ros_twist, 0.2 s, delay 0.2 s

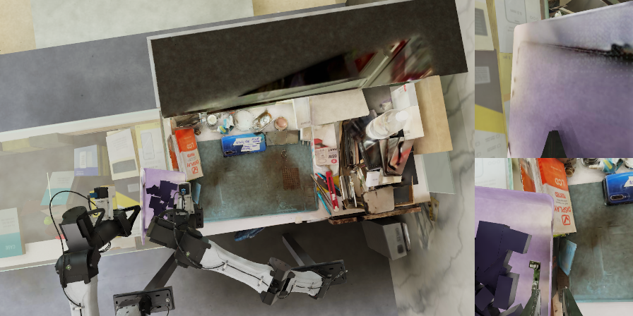R 336 82 196, 50 3 -86, -10 -99 -10, 20. L 344 217 264, 38 -60 -71, -6 -77 63, 0. Camera 401 -88 1298, 4 -1 -100, -15 -99 0

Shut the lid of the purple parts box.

right_twist: {linear: {x: 0.003, y: -0.074, z: 0.040}, angular: {x: 0.23, y: -0.37, z: 1.25}}
right_gripper: {position: 0.041}
left_twist: {linear: {x: -0.007, y: -0.045, z: -0.020}, angular: {x: 0.20, y: 0.03, z: -0.03}}
left_gripper: {position: 0.000}
